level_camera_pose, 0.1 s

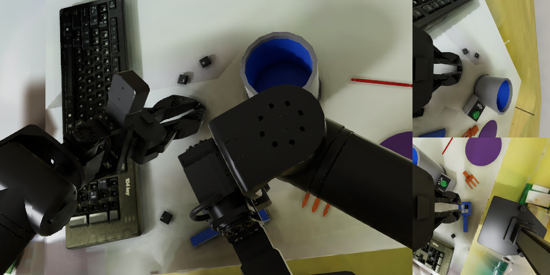R -113 779 130, -2 100 5, -90 0 -43, 13. L -206 838 322, 53 68 51, 69 0 -72, 15. Camera 849, -21 93 30, 98 22 0
R472695283498600505410500457013 L449710331553568551569500428015

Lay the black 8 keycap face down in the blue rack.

R470692284487599504407489465019 L449709330553568551569500428010
